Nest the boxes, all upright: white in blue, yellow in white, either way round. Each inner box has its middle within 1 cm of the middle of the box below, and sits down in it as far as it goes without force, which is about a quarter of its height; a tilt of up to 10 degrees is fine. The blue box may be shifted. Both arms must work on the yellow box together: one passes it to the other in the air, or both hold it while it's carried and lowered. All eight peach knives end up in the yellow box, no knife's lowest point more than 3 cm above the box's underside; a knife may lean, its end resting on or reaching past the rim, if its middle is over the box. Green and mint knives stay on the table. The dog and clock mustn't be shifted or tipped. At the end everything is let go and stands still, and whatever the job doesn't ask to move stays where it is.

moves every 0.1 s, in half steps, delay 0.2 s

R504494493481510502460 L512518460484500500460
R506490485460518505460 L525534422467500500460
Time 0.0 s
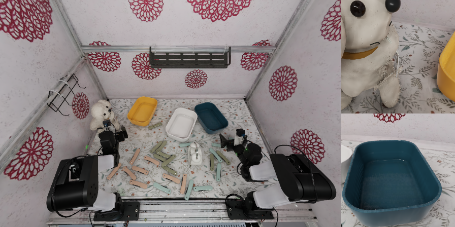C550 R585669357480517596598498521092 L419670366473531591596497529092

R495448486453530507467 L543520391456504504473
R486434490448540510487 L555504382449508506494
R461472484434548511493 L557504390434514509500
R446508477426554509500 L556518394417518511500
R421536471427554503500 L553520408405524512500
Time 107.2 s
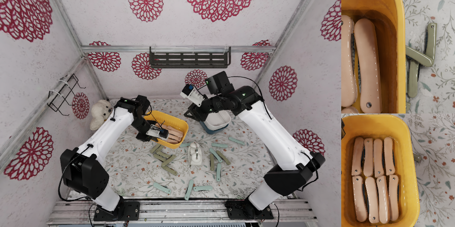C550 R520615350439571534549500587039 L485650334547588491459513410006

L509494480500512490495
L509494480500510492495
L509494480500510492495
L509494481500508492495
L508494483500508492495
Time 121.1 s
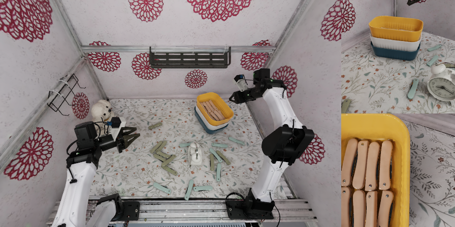C550 R593639396470579554592508538034 L466629333583520552553498415035

R483458440516504500500
R484484463507504504500
R490502491501504506500
R495514505496504507500
R496518509494504507500
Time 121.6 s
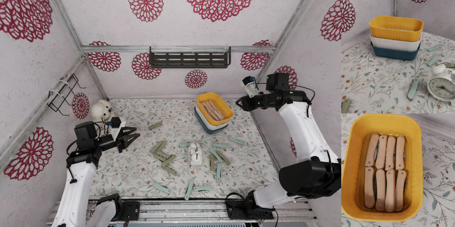C550 R590623374475571566592497539034 L466629333583520552553498415035

R496516509494504509500
R496514509494504509500
R496514509496504509500
R496512509496504509500
R496514507496504507500
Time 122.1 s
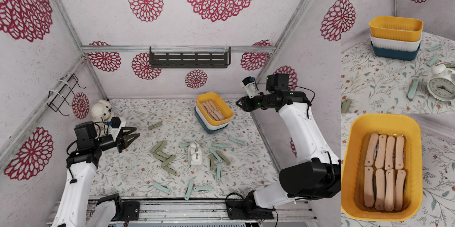C550 R590623374475571566592496539034 L466629333583520552553498415035

R494512507494502507500
R495512505495500505500
R495508503
hold
R499494498
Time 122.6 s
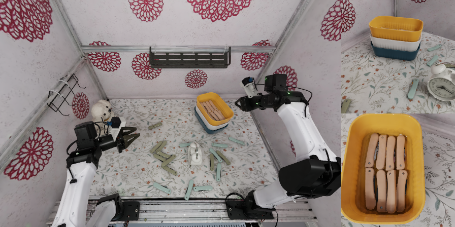C550 R589625375474571565593500537034 L466629333583520552553498415035

R499492496
R501494496
R501494496
R500494498
R500494498
R500494498
R500494498
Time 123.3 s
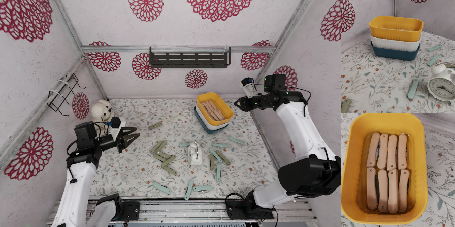C550 R589626375473572564593501537034 L466629333583520552553498415035

R500496498
R500496498
hold
hold
hold
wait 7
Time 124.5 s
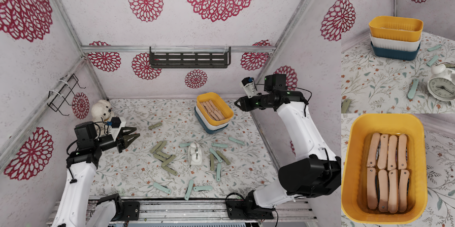C550 R589625375473572565593501537034 L466629333583520552553498415035

hold
hold
hold
hold
hold
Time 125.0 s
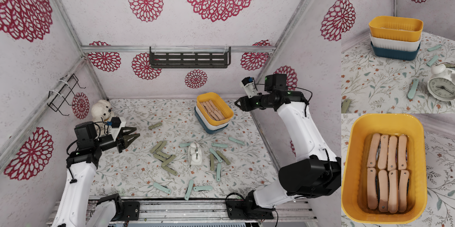C550 R589625375473571565593501537034 L466629333583520552553498415035

done
